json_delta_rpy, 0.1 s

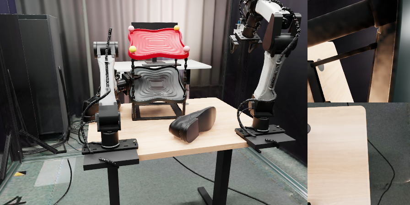R 277 -360 325, 51 -3 -86, -3 -100 1, 94. L 430 137 158, 38 -92 7, -30 -5 95, 59. Camera -755 315 424, 93 -21 -31, -22 -98 0

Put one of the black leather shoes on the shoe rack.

{"left": {"position": {"x": 0.3, "y": 1.6, "z": 0.5}, "rotation": {"roll": 0.0, "pitch": -0.1, "yaw": -0.1}}}
